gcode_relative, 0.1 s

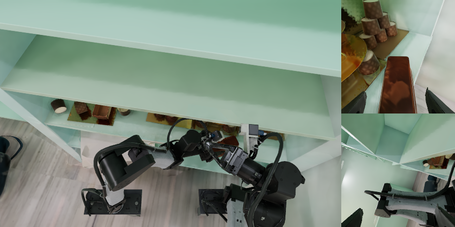R 108 -95 379, 56 83 0, 28 -19 -94, 91. L 223 -193 92, 28 -89 -36, -95 -30 0, 74. Camera -84 20 917, 48 -2 -88, 0 -100 2

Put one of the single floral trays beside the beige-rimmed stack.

T1 G91 G1 X0.0 Y0.0 Z0.0 A0.0 B0.0 C0.0 S91.7
T2 G91 G1 X1.1 Y-1.3 Z-2.3 A-0.4 B-0.2 C-0.1 S74.0
